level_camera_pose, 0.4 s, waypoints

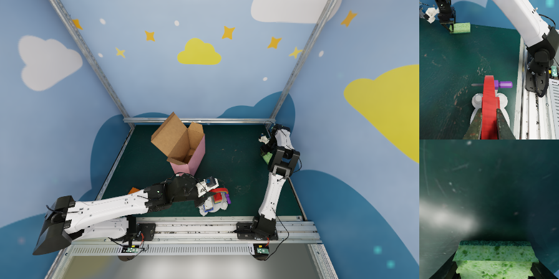R 422 787 513, -2 100 -1, 94 2 34, 61. L 26 605 188, 83 52 22, 26 0 -97, 14. Camera 800, 1 78 63, 100 -2 0
R606697378498600499594502534061 L506651297583552522526500403014

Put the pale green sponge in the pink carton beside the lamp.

R606696379498600501595502533060 L506651297582552523527500404000
